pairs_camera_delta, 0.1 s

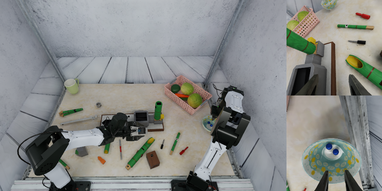R 444 149 913, 0 64 77, 94 26 -22, 26. L -6 201 844, 80 12 59, 3 97 -24, 53. Camera 881, 0 -65 -76

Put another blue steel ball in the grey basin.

R: position x=+1 y=+16 z=+18 rotation rx=-0.1 ry=+0.2 rz=+0.0 grip=-1 | L: rotation rx=+0.0 ry=+0.0 rz=-0.1 grip=-1
